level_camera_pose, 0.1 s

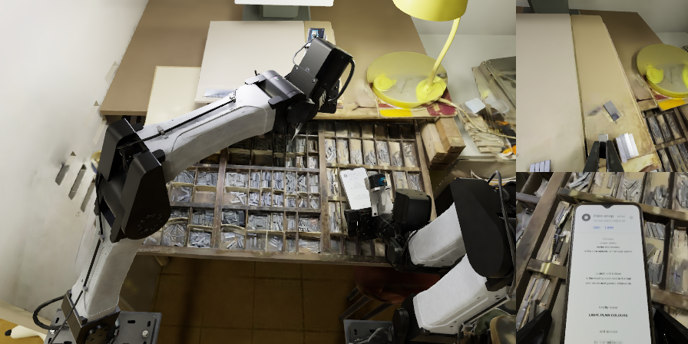R 272 727 397, -14 66 74, 98 -2 19, 94. L 127 472 554, 27 51 81, 96 -12 -25, 8. Camera 736, 1 82 58, 100 -1 0
R568682349486566574598498519094 L532618389527551581596488475008

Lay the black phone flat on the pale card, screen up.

R569682350489566574598497518085 L531617387527551582596488476021
